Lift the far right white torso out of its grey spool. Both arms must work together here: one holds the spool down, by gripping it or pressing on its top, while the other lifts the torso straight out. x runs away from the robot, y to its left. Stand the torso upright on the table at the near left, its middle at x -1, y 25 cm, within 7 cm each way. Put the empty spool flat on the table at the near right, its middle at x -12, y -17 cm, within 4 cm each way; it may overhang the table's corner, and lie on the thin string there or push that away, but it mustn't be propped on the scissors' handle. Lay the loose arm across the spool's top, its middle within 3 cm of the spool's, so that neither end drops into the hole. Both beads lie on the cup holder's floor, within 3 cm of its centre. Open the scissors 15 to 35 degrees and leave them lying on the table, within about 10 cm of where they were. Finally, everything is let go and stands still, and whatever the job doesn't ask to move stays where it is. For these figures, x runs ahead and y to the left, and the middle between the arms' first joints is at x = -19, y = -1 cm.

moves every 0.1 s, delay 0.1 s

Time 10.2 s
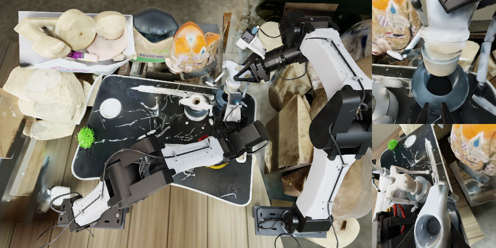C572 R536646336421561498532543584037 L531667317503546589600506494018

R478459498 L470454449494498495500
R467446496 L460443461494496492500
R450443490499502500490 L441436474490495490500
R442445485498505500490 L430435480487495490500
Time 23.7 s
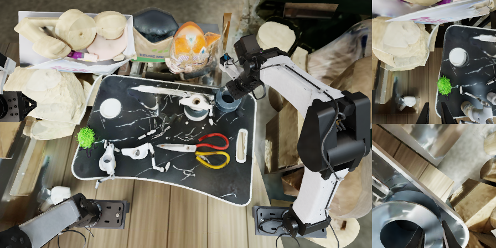C572 R540672333489598517584500554023 L396620301502590544600500495017

R498463506
R497464507504500501490
R498471505504500501490
R498477504503500501490
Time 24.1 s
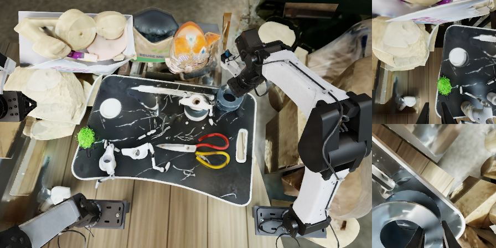C572 R541667333489598515584501554023 L396620301502590544600500495017

R498481505504500501490
R497481507504500501490
R497481508505500501490
R497481508505500501490
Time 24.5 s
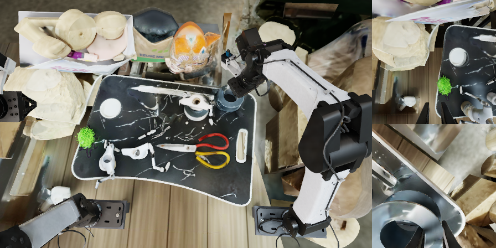C572 R541666332490599513584501554023 L396620301502590544600500495017

R497484507505500501490
R498489505503500501490
R504493492
R510497481500499500490
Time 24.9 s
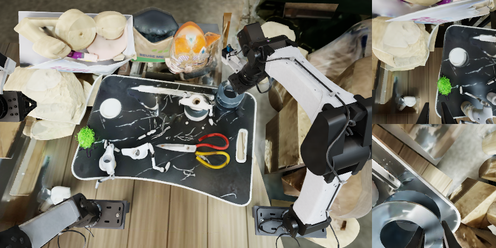C572 R540662334489598518584500554023 L396620301502590544600500495017

R514501460500497499490
R515505447500495500490
R509506435500493500490
R502505432501491500490
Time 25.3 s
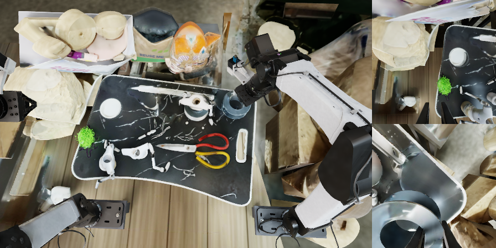C572 R545660320489598516584500555023 L396620301502590544600500495017

R494504430502489501490
R488504428502488501490
R488507426501488500490
R490510425500489500490
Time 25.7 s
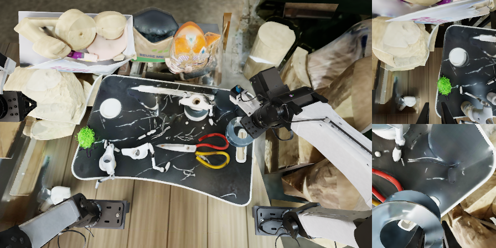C572 R545658295487598517578499563023 L396620301502590544600500495017

R494515425499491499490
R498519424498493498490
R502524431497495497490
R506527437496498497490
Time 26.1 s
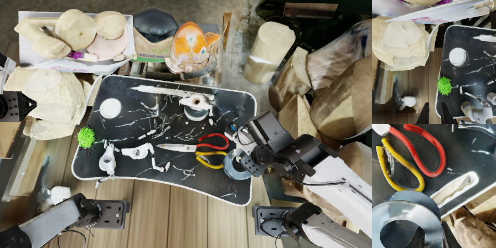C572 R541660271482597518568499573023 L396620301502590544600500495017

R508530454496501496490
R509531467497502496490
R508528483498503496490
R506525492499503497490
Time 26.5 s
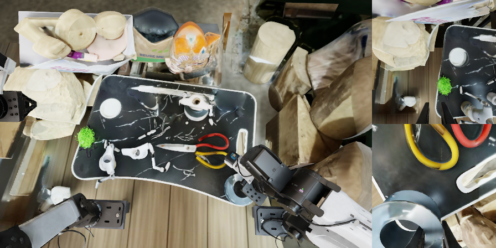C572 R542666255481597515565501576023 L396620301502590544600500495017

R502517499500503498490
R501512501
R501509501
R502510500500500497490
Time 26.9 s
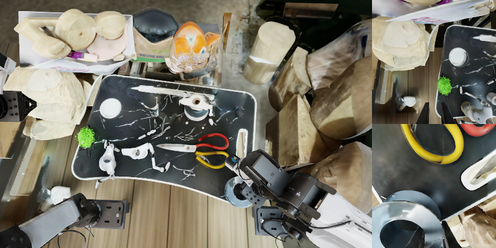C572 R542669254481597515568502574023 L396620301502590544600500495017

R503510499500500496490
R504510499499499496490
R504509499499500497490
R503505500
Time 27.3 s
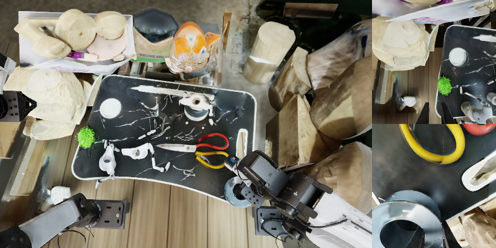C572 R543670254483597515568501574023 L396620301502590544600500495017

R501502500
hold
hold
hold
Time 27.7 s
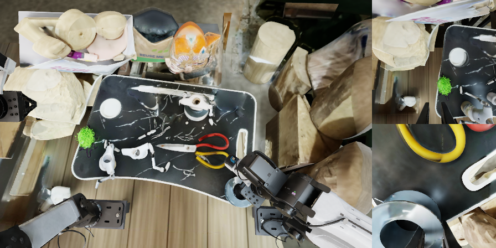C572 R543671254484598515568500574023 L396620301502590544600500495017

hold
R500500500500499500517
R500500500500500500517
R500500500500500500514
hold
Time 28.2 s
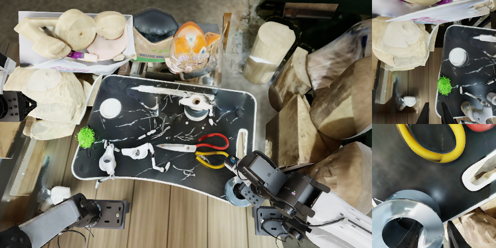C572 R543671254484598515568500574039 L396620301502590544600500495017

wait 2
R500489499
R500478499
R496470502
R490466504500499501500
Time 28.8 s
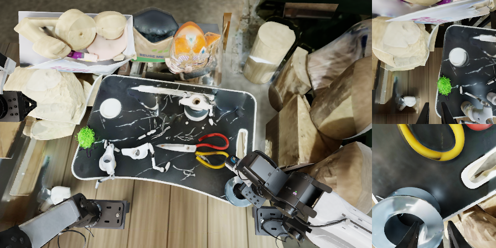C572 R543669254484598515568500574039 L396620301502590544600500495017

R480474507499496501500
R472482509498493501500
R457485518498486504500
R444483526499481507500
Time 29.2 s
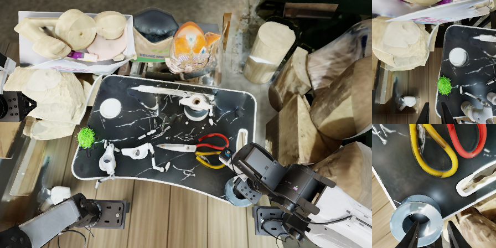C572 R537661258483598514565500576039 L396620301502590544600500495017

R431479535500474512490
R425477540501469516490
R424477542501464518494
R426478543500461518500
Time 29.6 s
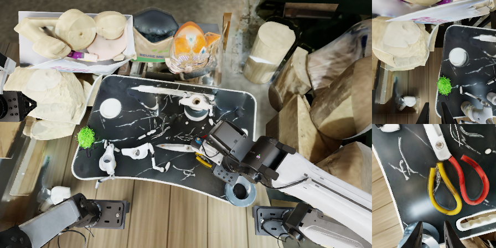C572 R518658269475596508546505589030 L396620301502590544600500495017

R427479542500459519500
R428480541499457519500
R431484536498457518500
R433488533497457517500
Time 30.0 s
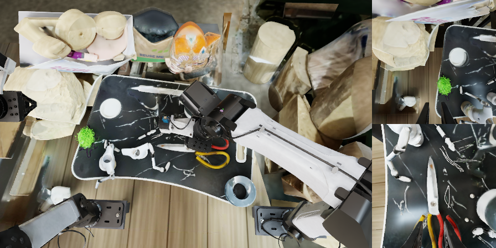C572 R495653287459591497510508599030 L396620301502590544600500495017

R438497524496461515500
R444504516495465513500
R454514502493471510500
R460521492493475508500
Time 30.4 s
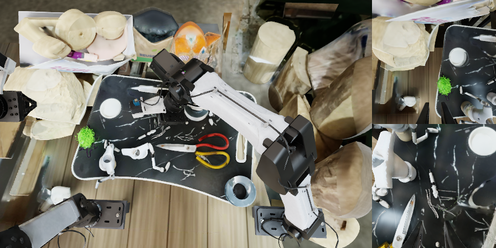C572 R473653302450585483475504597030 L396620301502590544600500495017

R470529481492481505500
R472534473493485504500
R479529472493489503500
R483523477494493503500
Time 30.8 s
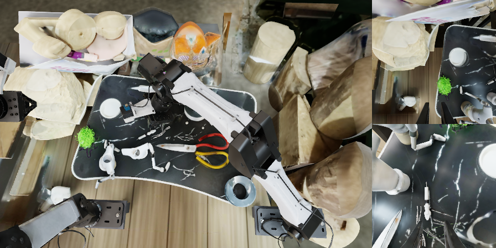C572 R464663301451583473458505591030 L396620301502590544600500495017

R489514486495496503500
R494510491495498502500
R496507492495498502500
R497506492495498502500
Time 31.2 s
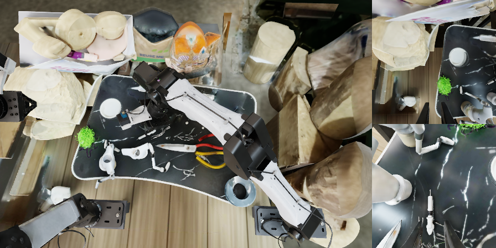C572 R461666299451583471455505589030 L396620301502590544600500495017

R497506491495498502500
R498506491495498501500
R498506492495499501500
R499504494497499500500
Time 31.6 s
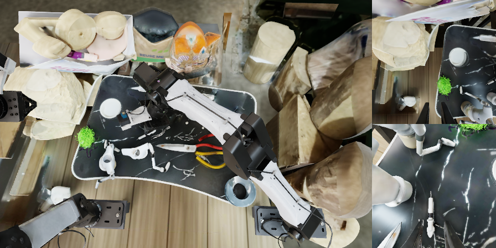C572 R460667298451581469455506589030 L396620301502590544600500495017

R499501495
R499499497
hold
hold
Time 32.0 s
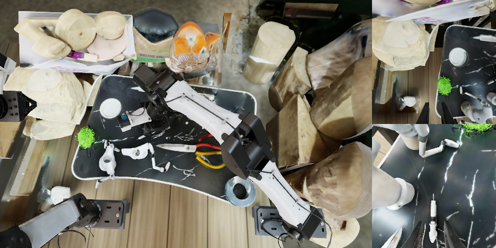C572 R460668297450580467454508588030 L396620301502590544600500495017

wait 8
R500502500
R499505500
R499508499500501500500
R499511498
R498511498
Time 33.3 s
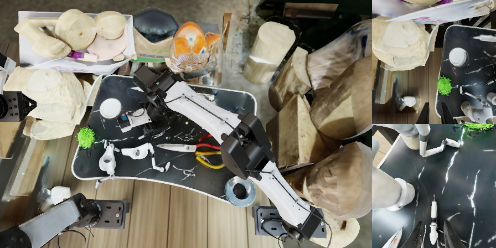C572 R460669296451580467454508588030 L396620301502590544600500495017

R500500500500500500500
R500500500
hold
hold
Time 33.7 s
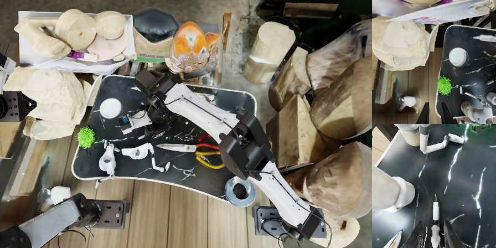C572 R460671296451581466454509588030 L396620301502590544600500495017

R499502500
R498505499
R497508499
R496509498500501500500
R495511498
R496513498
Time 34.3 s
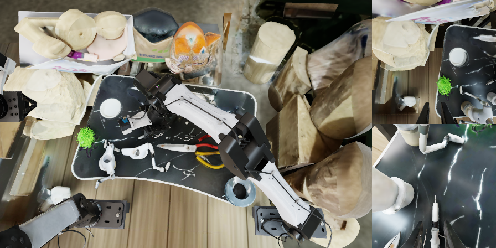C572 R460672295451580467454509588030 L396620301502590544600500495017

R496513499500502500500
R496513499
R497512499
R496507500
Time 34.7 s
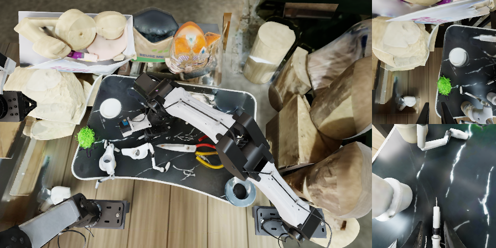C572 R459675294451580466454509589030 L396620301502590544600500495017

R497505501
R499505500
R499505500
R499505500
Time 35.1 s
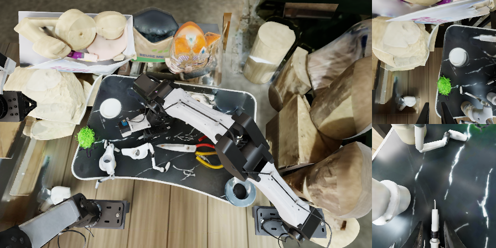C572 R458675295450580467455508589030 L396620301502590544600500495017

R500504500
R500504500
R501503500
R501503500
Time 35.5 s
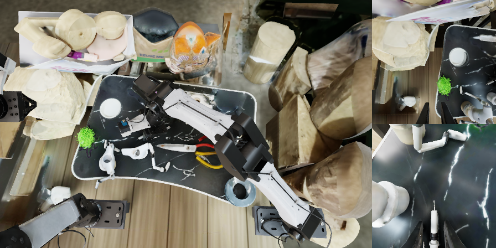C572 R458676295450580467455508589030 L396620301502590544600500495017

R501503500
R501503500
R501503500
R501503500
R501503500
R501502500
R500500500
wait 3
R500500500500500500470
R499500501500500500470
R500499500500500500488
R500499500500500500492
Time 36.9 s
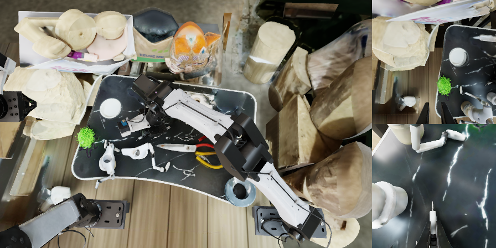C572 R457676295450580468455508589009 L396620301502590544600500495017

R500499500500500500492
R500499500500500500492
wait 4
R502488502
R504476505
R508460508
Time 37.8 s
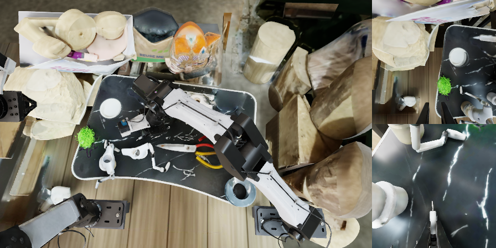C572 R458676295451581467455509589009 L396620301502590544600500495017

R510446511
R519439508501500503492
R530438507
R546444500501501502492
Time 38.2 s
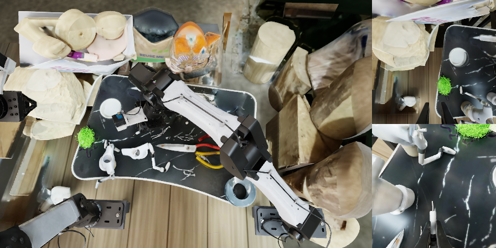C572 R459664296451581468456509589009 L396620301502590544600500495017

R552436496503501504492
R558438485506501507492
R556444482509501510492
R558465472510501510492
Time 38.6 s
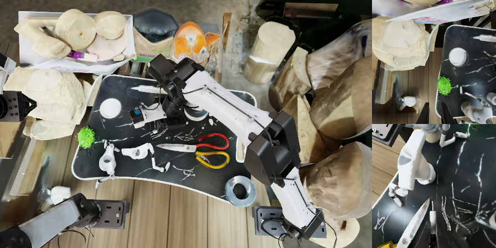C572 R477654292454582466459514590009 L396620301502590544600500495017

R556479469511501510492
R554492464511501510492
R550497464512501510492
R547500462512501510492
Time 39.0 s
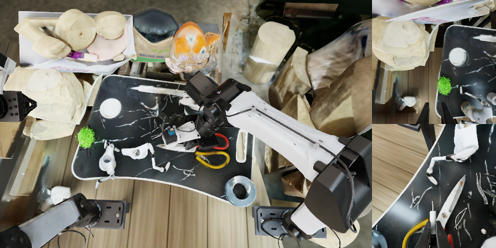C572 R499653277453582468461513591009 L396620301502590544600500495017

R545503462511500510492
R545505461510500509492
R547507459509500509492
R545506460508499508492
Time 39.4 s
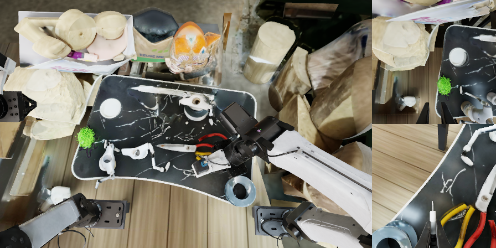C572 R517658261450582472462509592009 L396620301502590544600500495017

R544505462507499507492
R535505470505498506492
R530507474503498505492
R519508482502497505492
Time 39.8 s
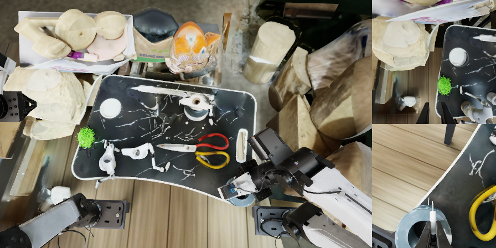C572 R531662249448582477464503593009 L396620301502590544600500495017

R510509487502497505492
R503508493502497506492
R499508497503498506492
R496503501504499507492
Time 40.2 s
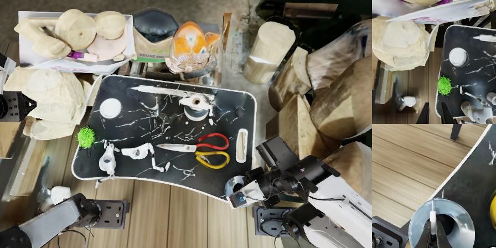C572 R536666245449582475462505592009 L396620301502590544600500495017

R495499502504499507492
R496498502504499505492
R497498502503499505492
R497498502503499505492
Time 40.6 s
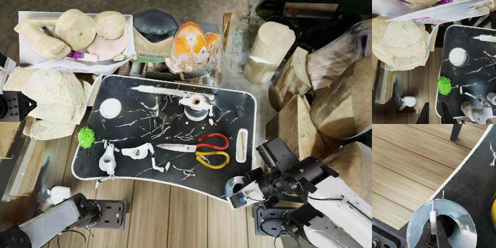C572 R536667244448582475462504592009 L396620301502590544600500495017

R497498502503500504492
R497498501503500504492
R498498501502500503492
R498498501
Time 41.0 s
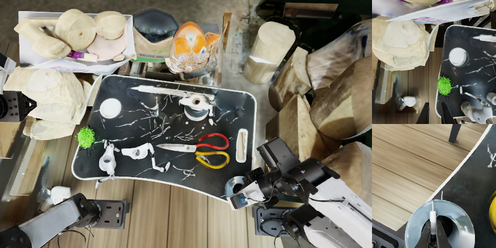C572 R536667245446581477461501592009 L396620301502590544600500495017

R499499500
hold
R499499498
R499499498
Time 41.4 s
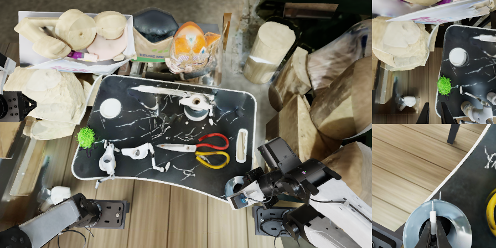C572 R535667245445581477461499592009 L396620301502590544600500495017

hold
hold
hold
R500500499500500499514 L511504500
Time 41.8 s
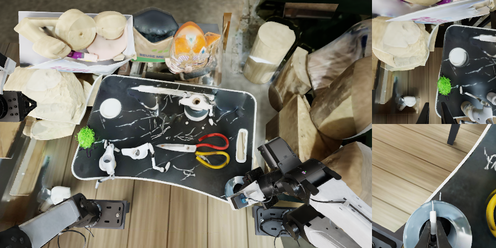C572 R535667245445580477461499592009 L396620301502590544600500495017

R500500499500500499510 L522509500
R505490502500500499507 L541517499
R509479504 L553519500
R514473512500505498500 L563519501504500501511
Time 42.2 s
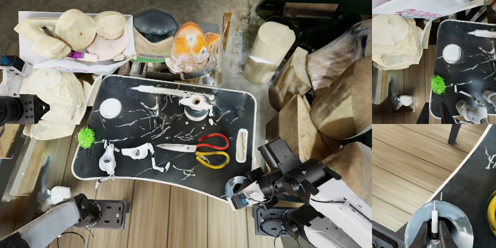C572 R536666245445580476462501592018 L405625300505591541600498492017

R517472518501509496500 L565518504506500501511
R524478523500517491500 L567517506509506499506
R528483527499523486500 L568516507511512497500
R532485531499530482500 L570514509514520495500
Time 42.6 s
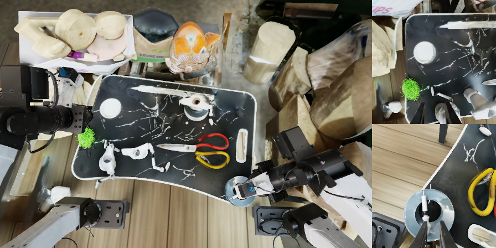C572 R540658252444581484474501597018 L429634298511591540598498478027

R532486533498535480500 L573511511516526494500
R534486534498538479500 L577510512517531493500
R535485536498540478500 L580509512518535492500
R536484536498539479500 L582512512517538491500
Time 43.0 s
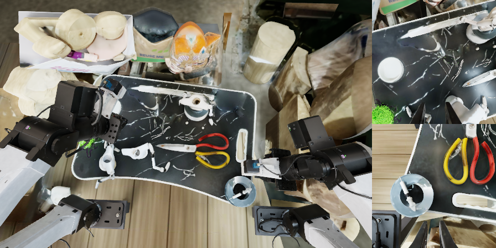C572 R548653261454589500506504600018 L452641297526586543587498451027

R536485537498537481500 L583516511517540490500
R532488532499528485500 L584520511517541490500
R528490526500520488500 L586521510517542489500
R520494517501512491500 L584524509517540489500
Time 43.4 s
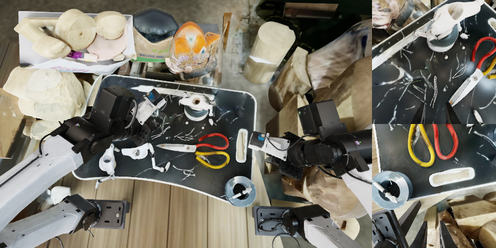C572 R555648271468594509538504592018 L475651299547581535562498421027

R514495510501507493500 L582526508517538488500
R510497507502504495500 L572524508516530488500
R508496506502503495500 L563519509514524489500
R507496507502502496500 L550506510513516489500
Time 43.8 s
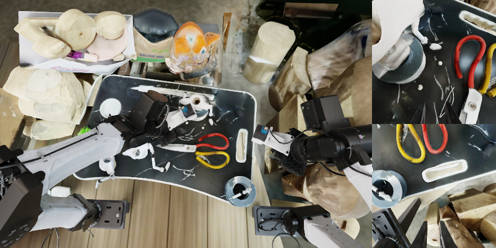C572 R558648272472596510544503590018 L495667299560577521532501405027

R507496507502502496500 L541497512511511490500
R505497506502501497500 L529489510509507491500
R504498504502501498500 L521487508507505492500
R502500502 L515488504505504494500
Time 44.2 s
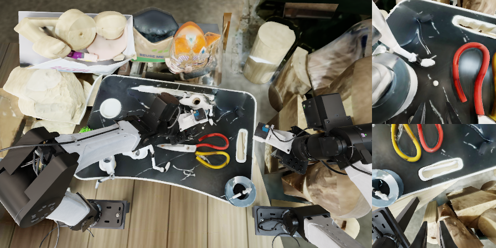C572 R559647274475596511545501589018 L503671301565573520523506403027

R501499502 L513490503504503495500
L512492502503503496500
L511492502503503496500
L510493501503503497500
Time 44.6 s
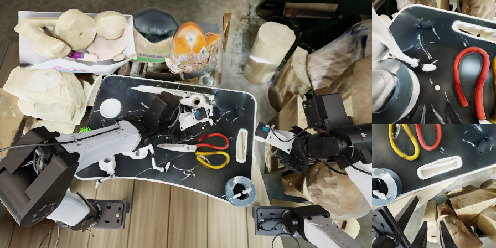C572 R560647274476596512546500589018 L504670302567571521523507403028

L507495500502502498500
L504497500
hold
hold
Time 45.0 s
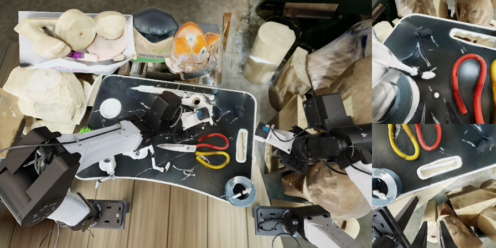C572 R560647274476596512546500589018 L507668302569569521520509403028

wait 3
L500504500
L502506500
L504508500
L505508501
L505507502
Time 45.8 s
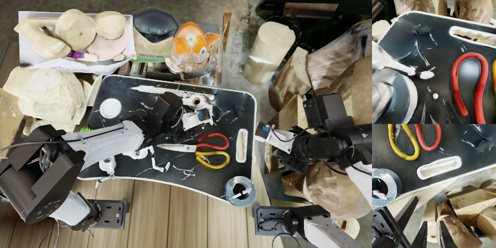C572 R560647274476596512546500589018 L507671301569570520520508402028

L504505503
L504505503
L504505503
L504506503
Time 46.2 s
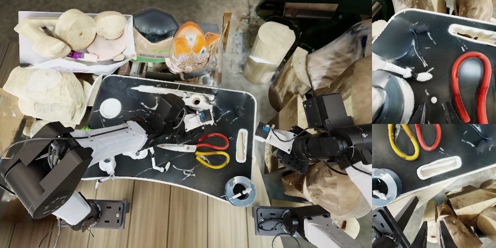C572 R560647274476596512546500589018 L509673301569569519519508402028

L503505503
L503505503
L503506504
L503507504
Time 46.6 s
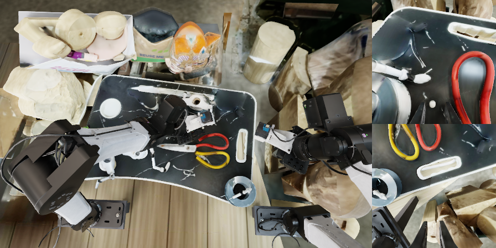C572 R560647274476596512546500589018 L510675301570569519518508402028

L502505504500497500500
L500504503499497501500
L498505501499497502500
L497505501499497502500
